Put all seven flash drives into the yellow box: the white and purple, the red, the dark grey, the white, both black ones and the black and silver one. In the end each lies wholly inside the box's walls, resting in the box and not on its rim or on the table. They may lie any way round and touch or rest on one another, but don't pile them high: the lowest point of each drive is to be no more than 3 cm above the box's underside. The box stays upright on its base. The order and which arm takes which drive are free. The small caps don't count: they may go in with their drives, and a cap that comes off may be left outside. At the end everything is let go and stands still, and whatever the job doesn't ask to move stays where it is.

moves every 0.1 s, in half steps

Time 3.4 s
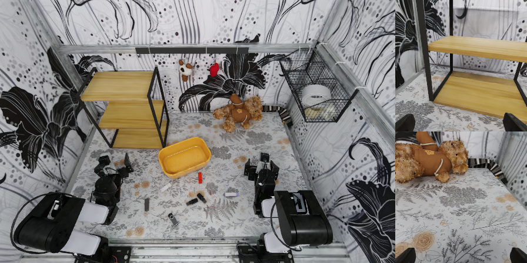C551 R565700364520525595598493481093 L404686364482503598598495518092

R490486493492496500500 L508492494489504500500
R478474485483494500500 L515484487479508502500
R467454479475490501500 L522470480466514504500
R456450477465488502500 L532476481455518504500
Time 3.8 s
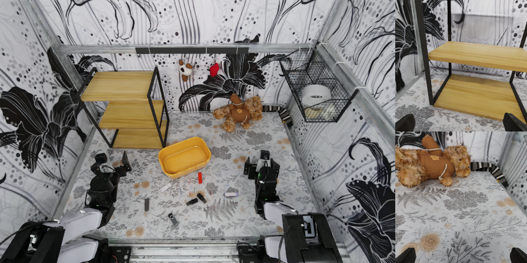C551 R562692363517527595599493485093 L406676362485504599599496515092

R453472468451486502500 L536506477438520507500
R454494459441488501500 L538532472427520510500
R457504450438488501500 L536544465421520510500
R458500446438490501500 L533534460424520510500
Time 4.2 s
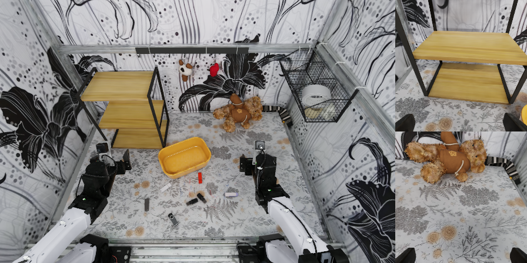C551 R554683361509545589599491495093 L412671360495528596600501505092

R461488446443490501500 L533520454428520509500
R461476446446490501500 L531508450434520508500
R461474446449490501500 L531502450435520507500
R459474444446490501500 L531504450435520507500
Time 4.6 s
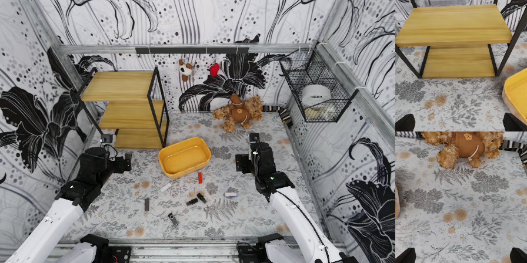C551 R547675356503563578600491504093 L417667356503554584600504494092

R459476444446490501500 L531502447437520508500
R459472441448490503500 L531496444439520508500
R461470440449490501500 L530492443439520508500
R461468440449488501500 L527488443439520508500
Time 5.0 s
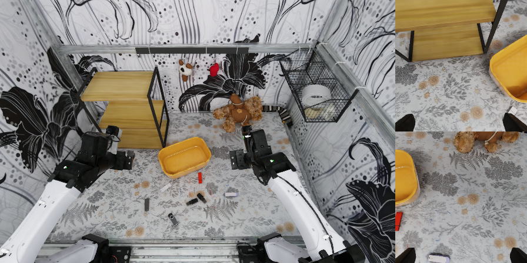C551 R539667351497578563599493513093 L422662352508574567599503484092

R461466440449488501500 L527488443439522508500
R462464439449490501500 L528486439441522510500
R472476443458492501500 L520494442451518508500
R483490448466496501500 L512500447462514505500
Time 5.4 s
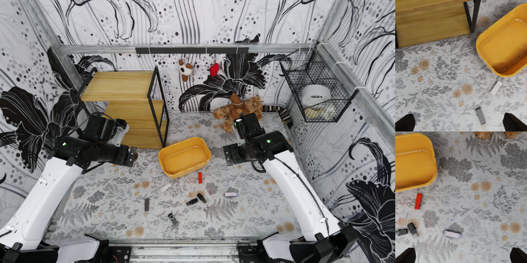C551 R533660347493588547598497520093 L427658348511587548597501475092

R492500453473498499500 L502504455470510505500
R491496463479498499500 L503500465476508505500
R488490475483498500500 L505494474482508505500
R490488479486498500500 L505494480483506503500
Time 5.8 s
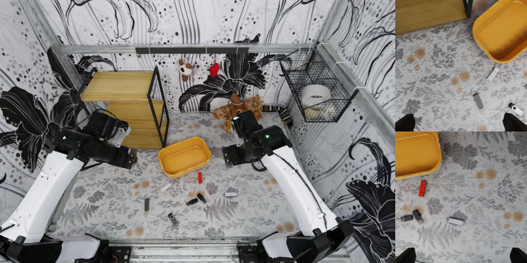C551 R532659344493592539598499521093 L427658345511592538596500472092

R493492482489500500500 L504496482489506503500
R495496485492500500500 L501498484492504503500
R497498486494500500500 L500500486493504502500
R498498490 L501498490
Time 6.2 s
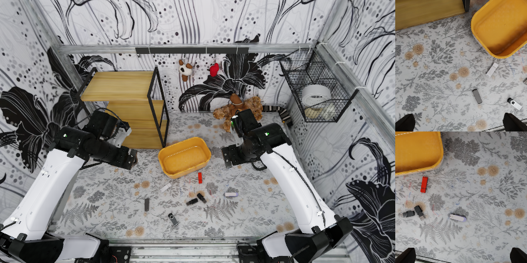C551 R532658343492593536598499522093 L428658344511593535596500471092

R497498492 L501496493
R497498492 L500496494
R497498492 L500496494
R497498492 L500498494
R497498492 L498498496
R497498492 L498498496
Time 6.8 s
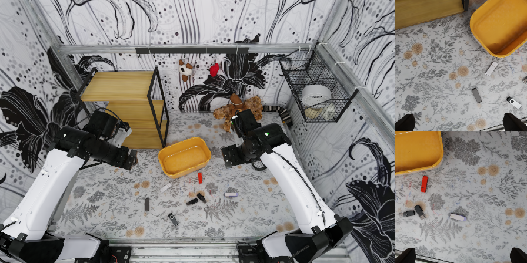C551 R531659342492593536598499522093 L428658343511593534596499471092

R497496494 L500496494
R498496496 L501498496
L500496494
L498496496
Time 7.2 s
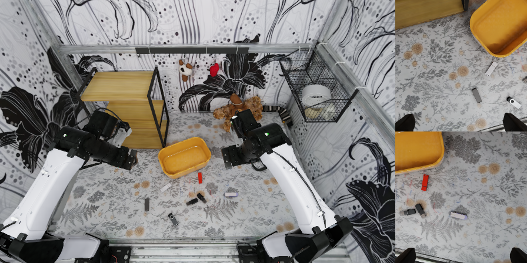C551 R531658342492593535598500522093 L428658343511593534596499471092

L498496496
R480522503500502500460 L498496496
R462544508500504500460 L500496494
R459554511500506500471 L501496496
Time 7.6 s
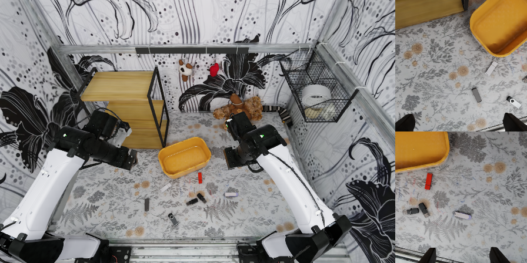C551 R527662340492594533597501523052 L428658343511593534596499471092

R459562516501510499491 L500498497
R457564525504514498495
R450572527507514498500
R464554526507512498500
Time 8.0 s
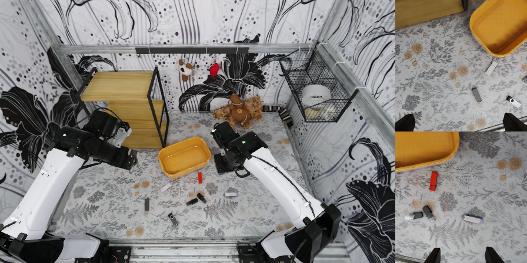C551 R520672341493595531598500521045 L428658343511593534596500471092

R465552528508512500500
R461552529508514500500
R451568525507512498500
R464556521504510498500
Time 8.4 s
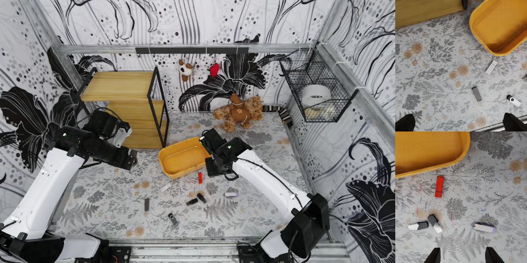C551 R512680342494595532598500518045 L428658343511594533595500470092

R467558523506512500500
R465558525508512500500
R455574524507512498500
R468560519506510497500
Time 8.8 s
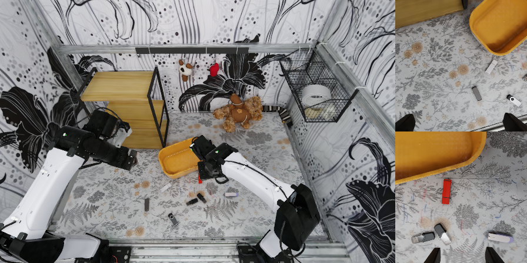C551 R506690344495595532599500515045 L428658343511594533595500470092

R472560523507512498500
R472562526508512500500
R469574526507512498500
R476566519506508497500
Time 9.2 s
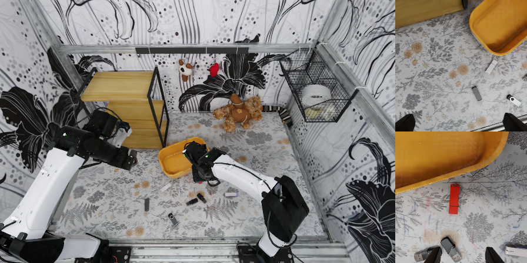C551 R500699346497595532599500511045 L428658343511594533595500470092

R486556520507508498500
R492546520508508500500
R495546520507508498500
R498546517506506497500
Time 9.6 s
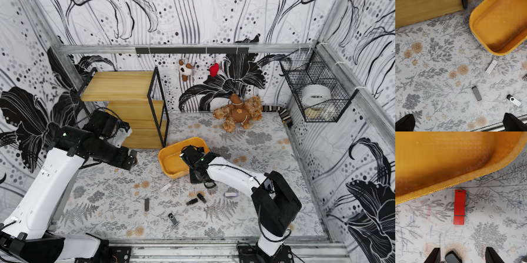C551 R498706348496594533600501508045 L428658343511594533595500470092

R500540514504506496500
R502534513504504496500
R503530511504504496500
R504530507504504496500
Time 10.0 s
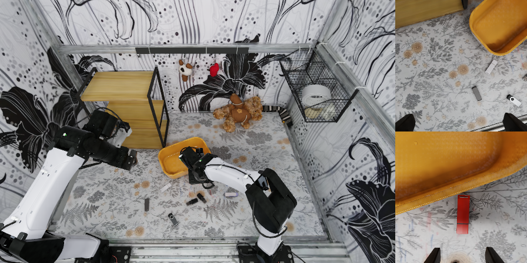C551 R497709349496594534600501507045 L428658343511594533595500470092

R507532507504504496500
R506532506503504494500
R509526505503502494500
R509520505504502493500
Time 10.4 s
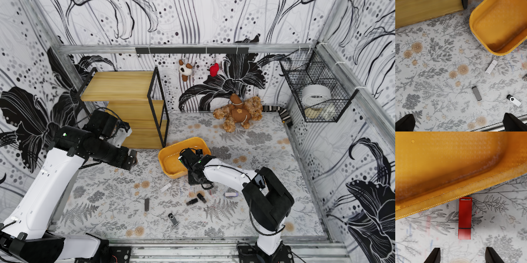C551 R496712349496594534600502506045 L428658343511594533595500470092

R510516504504502493500
R511514503503502494500
R513514501503502494500
R513514501503502494500
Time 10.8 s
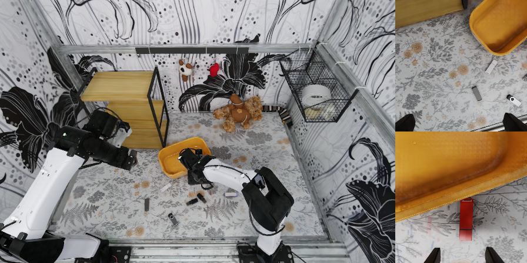C551 R496712350496594535600502506045 L428658343511594533595500470092

R513514501501502493500
R513514501501502493500
R513514501501502493500
R513514501501502493500
R513514501501502493500
R513514501501502493500
R513512501503502494500
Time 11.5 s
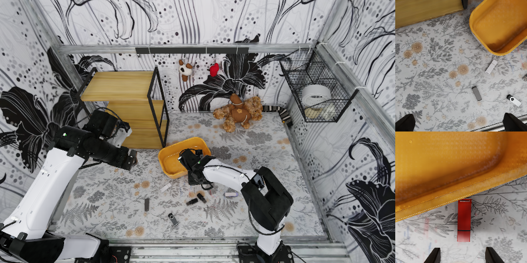C551 R496713350498594535600500506045 L428658343511594533595500470092

R510508501
R504504501
hold
hold
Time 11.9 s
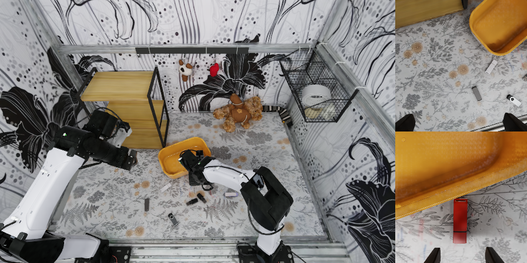C551 R497714350499594535600499505045 L428658343511594533595500470092

hold
hold
R499516510500504500500
R496532521500506500500
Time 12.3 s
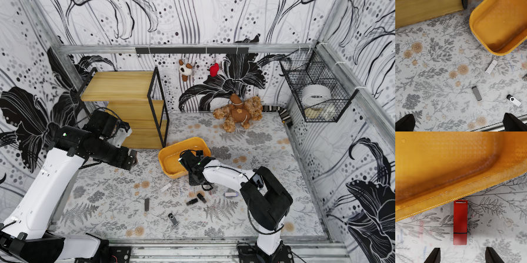C551 R497715350500593536600499505045 L428658343511594533595500470092

R495542526
R495538528
R495522526
R498512523504502504500
